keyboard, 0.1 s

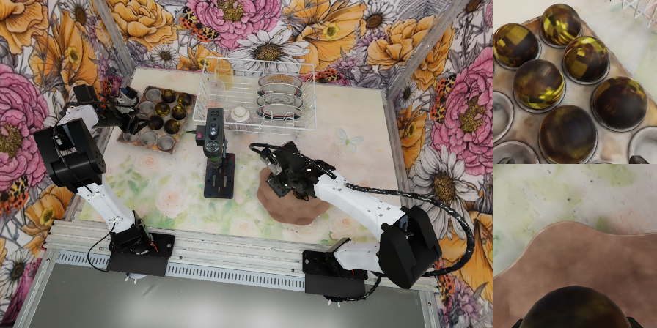R 121 801 359, -20 90 38, 73 -11 67, 57. L -361 785 597, 56 62 55, 70 0 -71, 67. Camera 895, 2 89 46, 100 -2 0

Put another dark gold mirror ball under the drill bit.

R> a3 r5 s1 i1 j1 x3 L> f1
